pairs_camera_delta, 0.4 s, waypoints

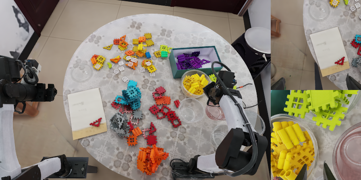R 393 14 897, 18 -2 98, 57 82 -8, 23. L -368 7 672, 0 -1 100, 100 1 0, 92. Camera 927, 2 -44 -90

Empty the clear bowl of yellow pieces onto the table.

R: position x=+6 y=+4 z=+45 rotation rx=-1.2 ry=-1.0 rz=-0.2 grip=-1 | L: rotation rx=+0.1 ry=+0.0 rz=+0.0
